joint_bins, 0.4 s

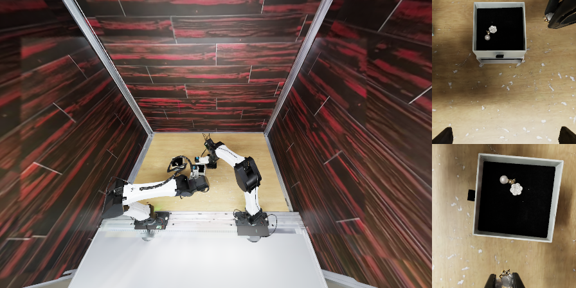R joints 34 114 90 -58 -17 -56, 311 -32 101, -4 33 -94, 100 4 -3, 16. L joints -71 88 63 -50 -32 -63, 189 38 136, 57 -3 -82, -6 -100 0, 88. Camera -110 -93 893, 63 1 -78, 0 -100 -1

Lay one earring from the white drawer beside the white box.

123 133 98 161 127 122 33 128 128 128 128 128 128 238
